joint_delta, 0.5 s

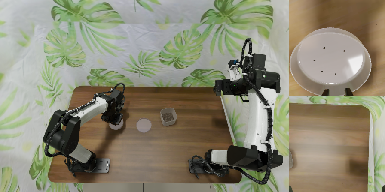R joints -12 78 98 -83 -7 -12, 282 -351 307, 47 2 -88, 3 -100 -1, 94. L joints -26 90 55 -55 0 -5, 228 198 48, -1 0 -100, -35 -94 1, 16. Camera -143 8 919, 54 2 -84, 1 -100 -2

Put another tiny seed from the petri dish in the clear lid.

L503518472545497501501
